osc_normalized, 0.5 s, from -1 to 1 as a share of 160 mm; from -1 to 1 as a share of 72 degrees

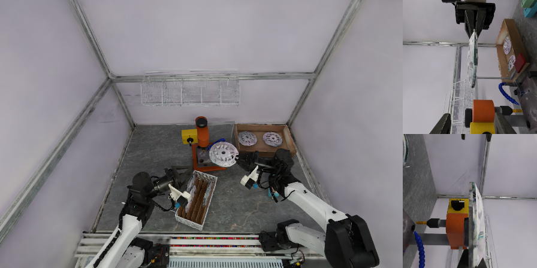R 283 -118 271, 38 93 1, -4 1 100, 6. L 237 85 280, 40 -92 -2, -2 1 -100, 41. Camera -93 58 882, 66 -5 -75, -10 -99 -2

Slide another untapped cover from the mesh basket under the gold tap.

[0.471, -0.581, -0.160, -0.056, 0.051, -0.507, 1.00, -0.090, 0.035, -0.090, 0.071, 0.319, 0.175, 0.08]
